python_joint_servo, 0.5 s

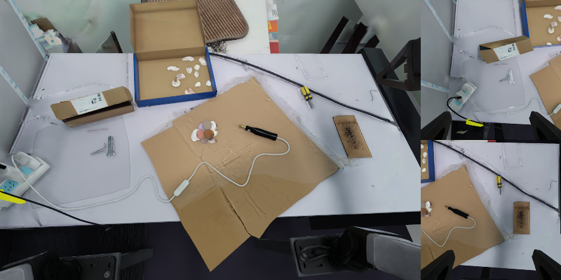R joints -13 77 99 -84 -6 -11, 276 -351 316, 47 2 -88, 1 -100 -2, 92. L joints 13 76 99 -84 7 12, 276 359 320, 49 1 -87, 0 -100 -1, 92. Camera 61 7 564, 42 -6 -90, -7 -100 3
right.servo_j([-0.223, 1.336, 1.724, -1.470, -0.107, -0.200])
right.gripper.move(0.092)
left.servo_j([0.230, 1.329, 1.726, -1.457, 0.116, 0.207])
left.gripper.move(0.092)

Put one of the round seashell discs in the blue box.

left.servo_j([0.012, 1.334, 1.637, -1.405, 0.019, 0.021])
left.gripper.move(0.041)
